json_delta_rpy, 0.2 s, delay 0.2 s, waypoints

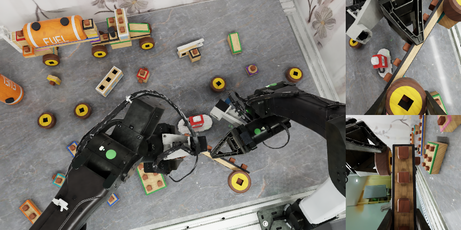R 206 -113 138, -25 96 -13, 7 -12 -99, 31. L 237 -21 169, -2 -57 -82, -98 17 -9, 51. Camera 162 7 759, 26 -6 -96, -22 -98 0

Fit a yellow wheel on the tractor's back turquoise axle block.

{"right": {"position": {"x": 7.4, "y": 2.7, "z": 12.9}, "rotation": {"roll": 3.4, "pitch": -1.1, "yaw": -2.5}, "grip": 0.00}, "left": {"position": {"x": -2.7, "y": 6.4, "z": -21.5}, "rotation": {"roll": 3.1, "pitch": 1.8, "yaw": 0.5}, "grip": 0.11}}
